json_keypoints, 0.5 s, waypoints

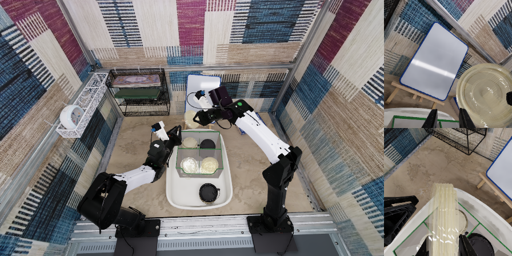R 405 15 316, 43 62 -66, 66 -71 -23, 24. L 391 114 264, 92 -39 7, -35 -70 62, 25. Camera -138 43 891, 64 0 -77, -3 -100 -2
{"right": {"points": [353.8, -59.0, 395.2, 390.5, 30.7, 321.1, 419.7, -0.4, 310.9]}, "left": {"points": [281.5, 161.1, 255.8, 383.6, 98.2, 278.4, 399.3, 129.6, 250.4]}}

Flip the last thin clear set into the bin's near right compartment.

{"right": {"points": [310.5, -63.3, 385.2, 363.0, -6.4, 292.3, 384.5, -27.0, 296.6]}, "left": {"points": [257.2, 185.2, 289.4, 358.0, 116.4, 287.1, 371.7, 152.2, 262.9]}}
